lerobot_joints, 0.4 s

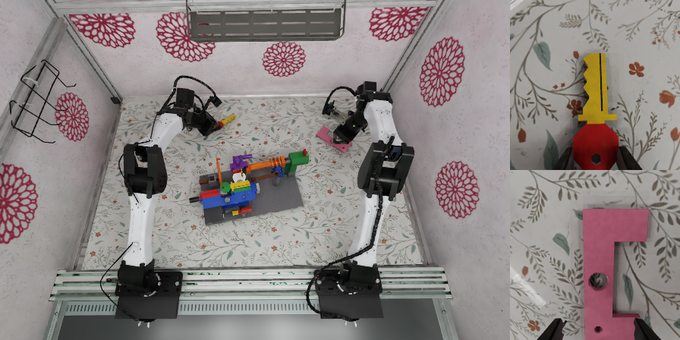R joints -9 142 127 -69 -14 -59, 507 -346 59, 15 21 -96, 77 -63 -2, 48. L joints -8 152 128 -35 30 34, 594 130 24, 37 -55 -75, -79 -61 6, 33. Camera -42 -35 905, 44 1 -90, -1 -100 -2
{"right_j1.pos": -9.4, "right_j2.pos": 142.4, "right_j3.pos": 127.2, "right_j4.pos": -68.7, "right_j5.pos": -13.7, "right_j6.pos": -58.8, "right_grip.pos": 52, "left_j1.pos": -8.2, "left_j2.pos": 152.3, "left_j3.pos": 127.8, "left_j4.pos": -35.0, "left_j5.pos": 29.5, "left_j6.pos": 34.0, "left_grip.pos": 36}

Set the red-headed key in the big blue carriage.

{"right_j1.pos": -9.4, "right_j2.pos": 142.4, "right_j3.pos": 127.2, "right_j4.pos": -68.7, "right_j5.pos": -13.7, "right_j6.pos": -58.8, "right_grip.pos": 53, "left_j1.pos": -6.7, "left_j2.pos": 129.3, "left_j3.pos": 111.1, "left_j4.pos": -39.4, "left_j5.pos": 32.7, "left_j6.pos": 45.2, "left_grip.pos": 0}
